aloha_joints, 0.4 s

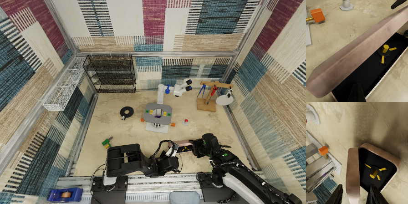R joints 26 38 13 -21 -8 105, 194 -186 68, 55 42 -73, -77 -8 -63, 40. L joints -81 110 38 31 -36 -24, 165 -75 26, 68 -50 -53, -61 -79 -3, 0. Camera -112 56 884, 63 -1 -77, -3 -100 -1
[-1.405, 1.921, 0.664, 0.549, -0.637, -0.427, 0.00, 0.445, 0.659, 0.228, -0.370, -0.143, 1.832, 0.43]

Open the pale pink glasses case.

[-1.403, 1.940, 0.660, 0.599, -0.608, -0.422, 0.00, 0.456, 0.673, 0.229, -0.344, -0.117, 1.845, 0.29]
